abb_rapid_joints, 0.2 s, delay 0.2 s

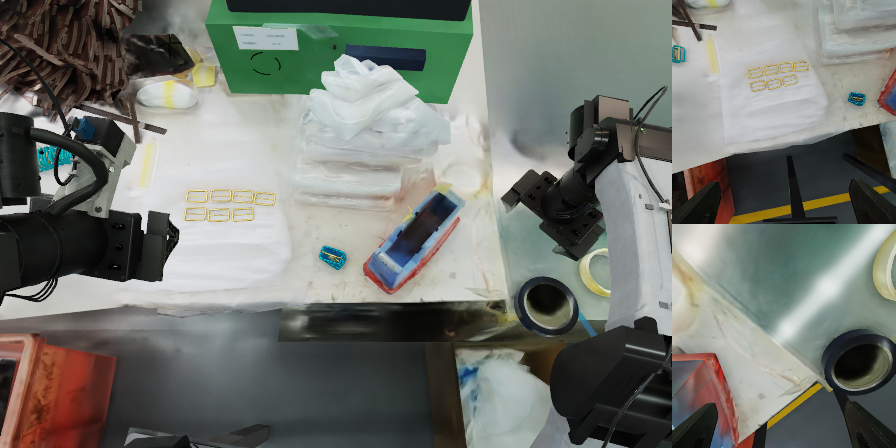R joints -5 126 122 -83 1 33, 435 -269 124, 4 -2 -100, -62 -79 -1, 91. L joints 12 77 99 -85 7 11, 272 266 309, 47 -2 -88, -2 -100 1, 91. Camera 133 12 743, 39 6 -92, 15 -99 0
T_ROB_R: MoveAbsJ [-4.9,126.4,121.5,-82.5,1.0,33.4], vmax, fine, tool0;
T_ROB_R: g_MoveTo 90.8;
T_ROB_L: MoveAbsJ [12.0,76.6,99.2,-85.1,6.8,11.4], vmax, fine, tool0;
T_ROB_L: g_MoveTo 91.2;

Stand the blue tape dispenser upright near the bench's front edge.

T_ROB_R: MoveAbsJ [3.6,123.4,121.3,-83.4,3.1,42.1], vmax, fine, tool0;
T_ROB_R: g_MoveTo 92.2;
T_ROB_L: g_MoveTo 92.2;
